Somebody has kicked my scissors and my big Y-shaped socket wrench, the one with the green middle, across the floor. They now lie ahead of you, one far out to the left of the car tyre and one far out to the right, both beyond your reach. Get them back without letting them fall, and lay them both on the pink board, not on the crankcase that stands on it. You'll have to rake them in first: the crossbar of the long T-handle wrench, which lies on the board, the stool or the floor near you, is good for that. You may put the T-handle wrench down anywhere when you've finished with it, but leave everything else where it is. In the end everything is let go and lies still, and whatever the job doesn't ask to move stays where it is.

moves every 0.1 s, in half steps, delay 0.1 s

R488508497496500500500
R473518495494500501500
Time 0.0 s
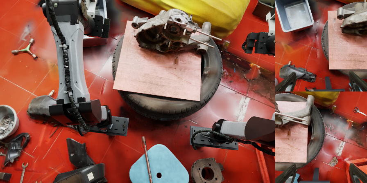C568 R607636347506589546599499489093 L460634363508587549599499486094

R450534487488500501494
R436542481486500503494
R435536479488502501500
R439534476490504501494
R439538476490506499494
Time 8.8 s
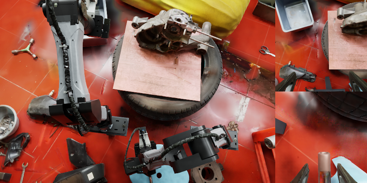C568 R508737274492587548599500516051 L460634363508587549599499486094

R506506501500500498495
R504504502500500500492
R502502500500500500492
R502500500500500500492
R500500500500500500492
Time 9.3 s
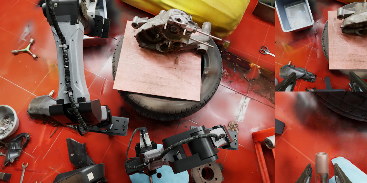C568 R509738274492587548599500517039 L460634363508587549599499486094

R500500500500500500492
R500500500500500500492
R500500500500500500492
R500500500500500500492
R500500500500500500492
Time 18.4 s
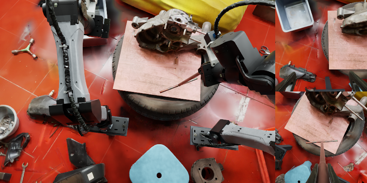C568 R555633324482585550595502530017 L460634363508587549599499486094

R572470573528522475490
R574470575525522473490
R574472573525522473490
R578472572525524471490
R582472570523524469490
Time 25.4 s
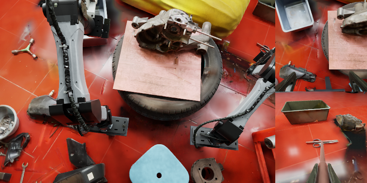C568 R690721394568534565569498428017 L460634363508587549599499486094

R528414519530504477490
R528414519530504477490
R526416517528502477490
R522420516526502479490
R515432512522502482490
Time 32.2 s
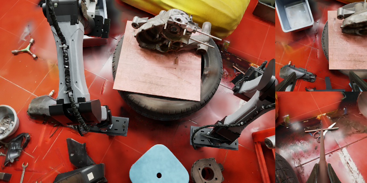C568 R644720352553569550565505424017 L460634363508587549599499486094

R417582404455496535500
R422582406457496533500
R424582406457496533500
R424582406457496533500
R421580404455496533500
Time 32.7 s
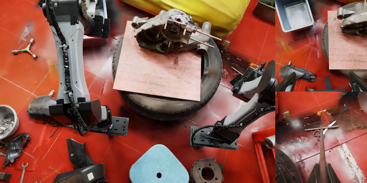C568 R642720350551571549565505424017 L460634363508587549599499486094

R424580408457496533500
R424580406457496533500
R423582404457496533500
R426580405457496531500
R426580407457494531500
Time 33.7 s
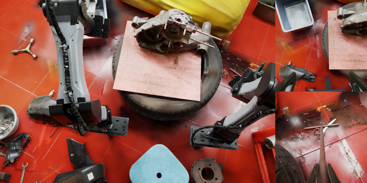C568 R639720348549573547565505424017 L460634363508587549599499486094

R434578412459496529490
R439576416459496529490
R445572421461496526490
R452564429462496524490
R459556436464496522490
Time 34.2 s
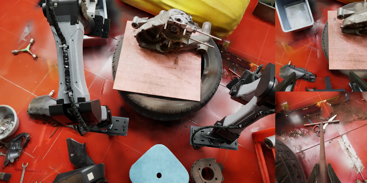C568 R635723345546576546565506424017 L460634363508587549599499486094

R466550443468498518490
R470544449469498515490
R477536454473498511490
R482532460477500509490
R486524467481500506490
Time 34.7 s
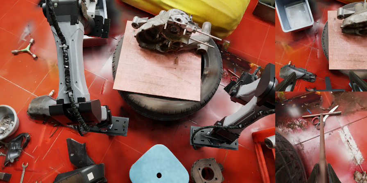C568 R632727341540582541566505425017 L460634363508587549599499486094

R491520471484500504490
R495516476486500503490
R500510482490502501490
R503506488494502499490
R507502493
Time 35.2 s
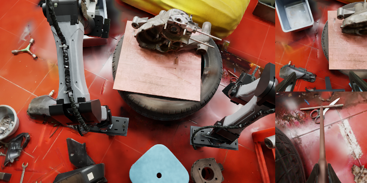C568 R629730338536586536567502426017 L460634363508587549599499486094

R510498499
R510494501
R508494503
R508494503
R508494503
R508494503
R508494503
R508494503
R509494505
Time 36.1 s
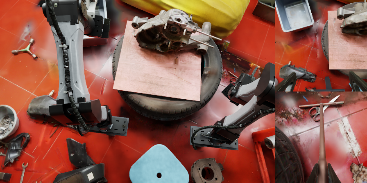C568 R629730337536587534567501426017 L460634363508587549599499486094

R507494505
R505494506
R505494508
R503494508
R503494508
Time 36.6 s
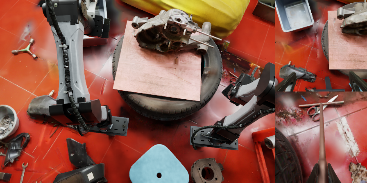C568 R629731336537587533567500426017 L460634363508587549599499486094

R503494508
R509492513
R514488519
R525466528
R534444539
R525414542507502505490
R511390547511502509490
R480380554518504520490
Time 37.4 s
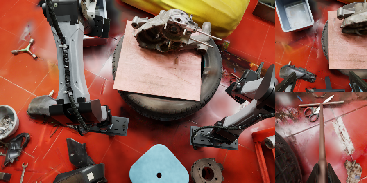C568 R632726336536590526565496424017 L460634363508587549599499486094

R456380561523510530490
R424382562526514537490
R402382559529516543490
R399370555534520537490
R407356556539524530490
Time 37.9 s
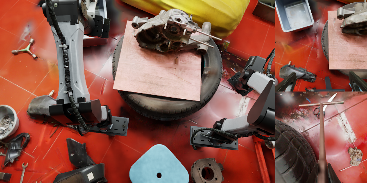C568 R623708339525594525558506419017 L460634363508587549599499486094

R416344557545526521490
R443378554542520516490
R447376552544522513490
R438374545545522511490
R418354547549520511490
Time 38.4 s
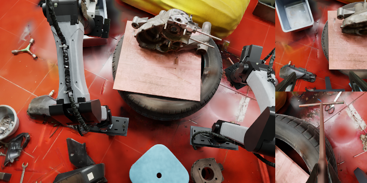C568 R609690342520592533546520414017 L460634363508587549599499486094

R437370551549514509490
R441366549551514507490
R436364539551512505490
R427344532554506500490
R447362536553504502490
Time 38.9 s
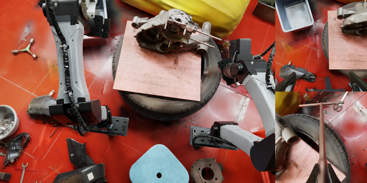C568 R594675344521587544542533415017 L460634363508587549599499486094

R459350534556506500490
R466340524558506496490
R460318516561500491490
R472340521558500498490
R483334512560502498490
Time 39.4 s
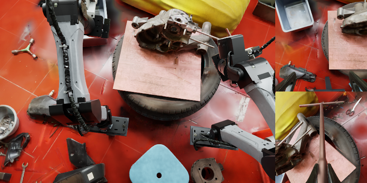C568 R583655344522576562548546426017 L460634363508587549599499486094

R486332501560502494490
R486356503552500496490
R480340498556496500490
R477334488556494498490
R481356492548496499490
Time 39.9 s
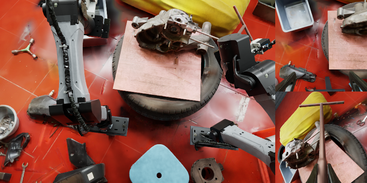C568 R579637343524561576556555438017 L460634363508587549599499486094

R467372493542490500490
R461396492534486496490
R457410493530486495490
R441434496522480498490
R439456498513480495490
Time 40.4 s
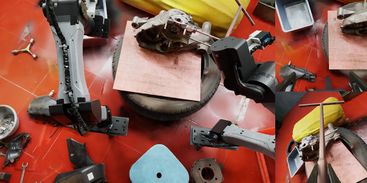C568 R569624340517550585568557453017 L460634363507587549599499486094

R444466500510482495490
R439478498506480495490
R438488499504480496490
R437492497502480498490
R435502495500480496490
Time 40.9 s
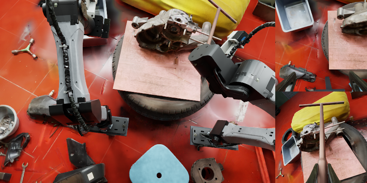C568 R557629338511554583580545461017 L460634363507587549599499486094

R433512493496478496490
R435516491494478499490
R440530484490480497490
R441542478485480494490
R445546476483480494490
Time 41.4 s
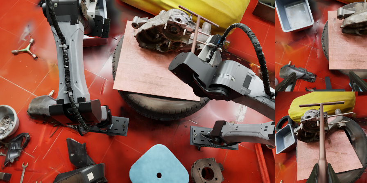C568 R547637336507561579589531468017 L460634363507587549599499486094

R449550473481482496490
R448560465477480496490
R443576456469478493490
R436592446461474492490
R431602441453472493490
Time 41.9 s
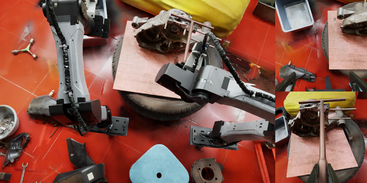C568 R542645333512562578594518472017 L460634363507587549599499486094

R433604437449472493490
R435610433447474496490
R434616431445474498490
R434610429448474502490
R435612435452476507490
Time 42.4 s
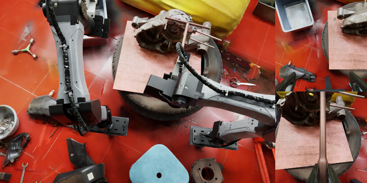C568 R537659329517569570597500477017 L460634363507587549599499486094

R442614444459482510490
R457590458469488511490
R457594454471488513490
R454600447472488517490
R454592445472488517490
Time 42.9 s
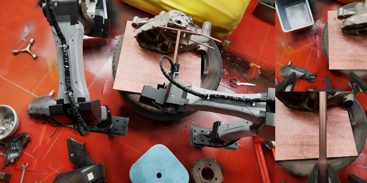C568 R535675325517574565598494481017 L460634363507587549599499486094

R451596441472490517505
R451598439472492519500
R455590440472494519500
R460592446474496519500
R464582464486500520500
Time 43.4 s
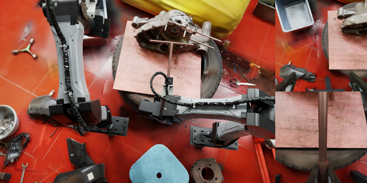C568 R532692317514580559599493487017 L460634363507587549599499486094

R467560477494502517500
R470558481496502517500
R472558483496502517500
R476554482493500513500
R476544482489500511500
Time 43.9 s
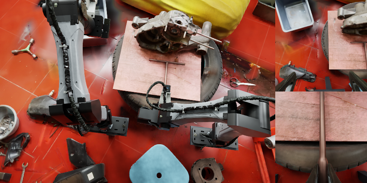C568 R531705315512580559599495486017 L460634363508587549599499486094

R474524485489500513509
R476516484489500513500
R480512484489500511500
R480510484489500509500
R480510484487498509500
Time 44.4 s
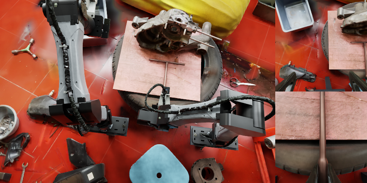C568 R531707315511579560599497486017 L460634363508587549599499486094

R480510484487498509518
R482510484489498509518
R486508485491500507510
R495504490494500501500
R499502494
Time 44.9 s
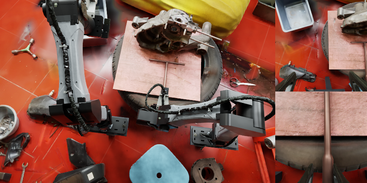C568 R528709313507582557599501486034 L460634363508587549599499486094

hold
R502496500500500498514
R502490502500500498514
R502462502500500498508
R502436502
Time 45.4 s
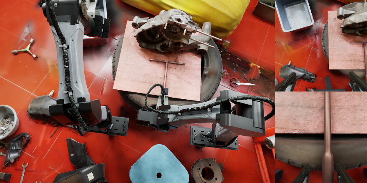C568 R528709313508583555599500486048 L460634363508587549599499486094

R502400502
R506376503
R514390501
R522416500501500494500
R530458499501500490500
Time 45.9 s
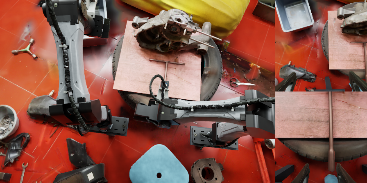C568 R524690313504583555599505486048 L460634363508587549599499486094

R526480499501500490500
R518488500
R508488503
R504488504
R502488504
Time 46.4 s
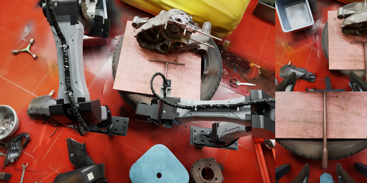C568 R528688313508583555599499486048 L460634363508587549599499486094

R502488504
R500488504
R500492504
R500496504
R500498504
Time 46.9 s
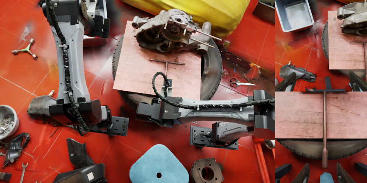C568 R528687313507583555599500486048 L460634363508587549599499486094

hold
hold
hold
hold
hold
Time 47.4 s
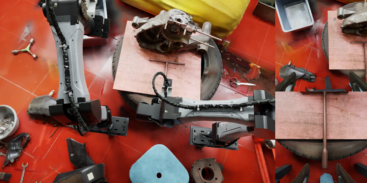C568 R528686313508583556599500486048 L460634363508587549599499486094

hold
R511504509498506498500
R522506518496510496500
R544512534491520495505
R561518544489528493505
R558520536487524493500
R565524529483524492500
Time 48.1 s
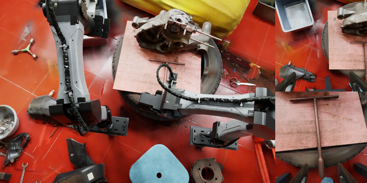C568 R534686320515583554596499473052 L460634363508587549599499486094

R571528529481524492500
R571528525481524492500
R575526526479526494508
R575526524479526496508
R572526518480526498505
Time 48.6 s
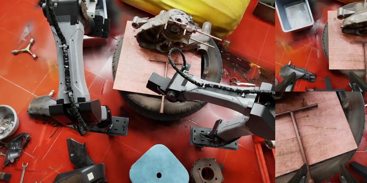C568 R547688330528585545589495454058 L460634363508587549599499486094

R574526518482526498505
R574524516482526500500
R570522515482526500500
R574522514482526502500
R572524514482526504500
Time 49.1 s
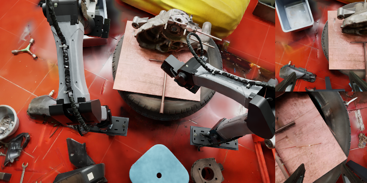C568 R563689338538586533576491435064 L460634363508587549599499486094

R568524513483526506500
R568524515483526506509 L510506497
R566524517485526508509 L517512492498498500500
R562524520485526510505 L523518490496498502500
R565522521487524511505 L536526482494494503491
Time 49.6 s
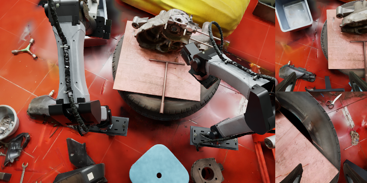C568 R581690342544588518559487420072 L462635362508588547599499485094

R563524523489524513505 L546534479494492505491
R565526523491524513500 L552540474494488505495
R563528525491524513506 L552544474497484506493
R563530525494522515506 L548544475499482506493
R563532527494522517500 L550546475501480508500
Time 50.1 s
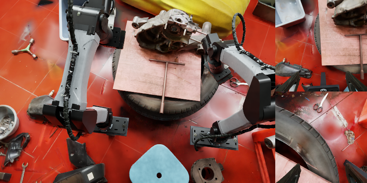C568 R598692346543590505540486410080 L475644356507591541598501482081

R540528520496514515500 L529530487503480506500
R539532522496514515506 L527530487505480506492
R543536524498514516506 L531534485507480505492
R557542528498518518500 L546546475505484508500
R542538520498514516500 L530532483507486505500
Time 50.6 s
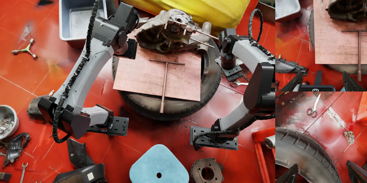C568 R612695349540592497526485405087 L486652350502592540599504485071

R537542524500512516500 L527532487509482505493
R537546528500512518500 L531536485511482505493
R552554533500516520500 L543548473511486505500
R541548524500512518500 L528534483511486505500
R533554523502510518505 L527534485512484503494
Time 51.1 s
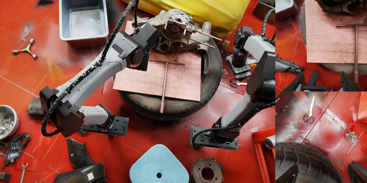C568 R625701353534594491514486402087 L496661344499591541599507485065

R531558527504508520505 L532536482514486502494
R542570536504512522500 L541552471515488504500
R533560527504508518500 L528540483513488505500
R529564527504508520500 L527538485516486502500
R525568529506506519500 L530538481518488502500
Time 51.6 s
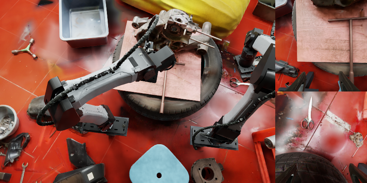C568 R635709356527596489505487401091 L505669337498589545599509487059

R532580539506508521500 L539548468520492502500
R521570526504506520500 L524538479516490502500
R518572522506506519500 L520536482518488500500
R519576526508506521500 L524538479520488498500
R524588536510508523500 L532550464522494498500
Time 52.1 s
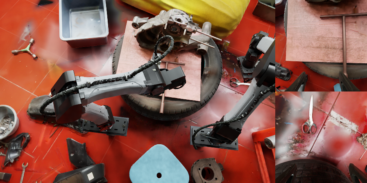C568 R642719360520597489500489401091 L513677331499586551599508488059

R515578527508506519500 L522538478518492498500
R512580521508506519500 L520534478520492496500
R512582523508506521500 L524534475523492493500
R520592532512508521500 L528548461525496493500
R508580521508504519500 L517538474520496496500
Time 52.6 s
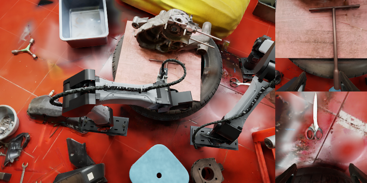C568 R649731365513599492494493400091 L521686321503582557599506486059

R505576512508504519500 L512530483519494492500
R503568514510504519500 L513524487519494492500
R506568519512504517500 L510528483519496494500
R501568514510504517500 L506528483518498496500
R497562508508502515500 L501520492518496496500
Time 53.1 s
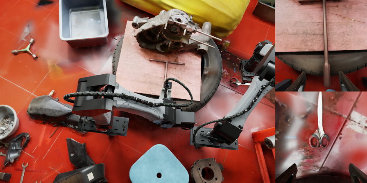C568 R654741367507600495490496401091 L527694314508578562599502485059

R495552509506502515500 L498512498516496498500
R493546509505500513500 L496512500516496500500
R491544507505500513500 L492510501514498502500
R488544499505500513500 L492510501514498502500
R490546499505502513500 L490510501514498502500
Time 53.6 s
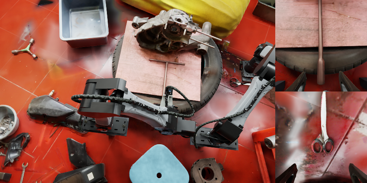C568 R656746369504600498488498401091 L529697310511575565599498485059

R492548501505502513500 L490510503514498502500
R490546503503500514500 L488510505515500504500
R486540501503500512500 L487504507513500505500
R482534500503498512500 L485502512513498507500
R480530498503498512500 L483500512511498507500
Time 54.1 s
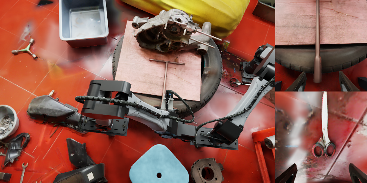C568 R657749369503600499486499401091 L530699309513574566599496485059

R481530496503498512500 L483500512511498507500
R481530496501498510500 L483498512511500507500
R483528494501498510500 L483498512511500509500
R485522494499500508500 L483500512509500509500
R491510495 L485500508507500507500
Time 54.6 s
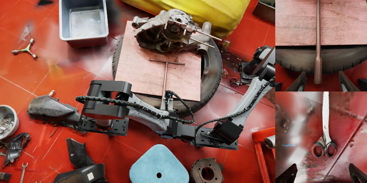C568 R656751370499600500487500401091 L530699309512573568599497485059

R498502498 L488500505505500506500
L492500503
hold
hold
hold
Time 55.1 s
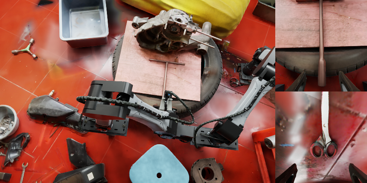C568 R655752369498600500487500401091 L528699310510571570599500485059

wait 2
R498504498 L500506500
R498510496500498498500 L500510498
R496514496 L500510498
R496518496 L504514498
R496520496 L508514497
R496520496 L510518497
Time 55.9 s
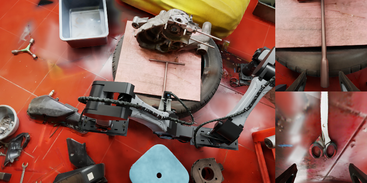C568 R655753369498600500487500401091 L527700311509571570599503485059

R495518494 L510514497497500494500
R495518494 L510514497497500494500
R496518496 L512516497497500494500
R496520496 L512520497497500494500
R494520497500498500500 L510516497497500494500
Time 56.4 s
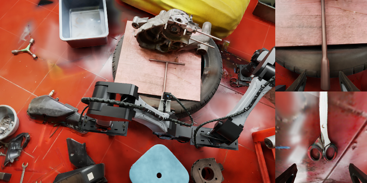C568 R654756369498600500487500401091 L527703311508571570599503485059

R494520497 L510516497497500492500
R494520497 L512516495497500492500
R496520498 L512518495497500494500
R496518498 L512516497497500494500
R496518498 L512516497497500494500
